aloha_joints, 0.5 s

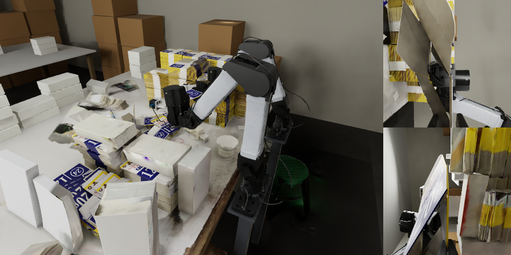R joints 2 116 47 68 -72 90, 398 -53 274, 27 96 0, -1 0 -100, 2. L joints -2 91 37 43 64 -78, 358 66 322, 40 -91 -8, 0 -9 100, 19. Camera -103 822 715, 42 -75 -51, -87 -49 0
[-0.033, 1.589, 0.647, 0.753, 1.118, -1.368, 0.20, 0.040, 2.027, 0.818, 1.192, -1.264, 1.567, 0.02]

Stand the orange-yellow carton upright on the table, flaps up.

[-0.033, 1.589, 0.647, 0.757, 1.118, -1.369, 0.00, 0.039, 2.027, 0.818, 1.192, -1.265, 1.566, 0.29]
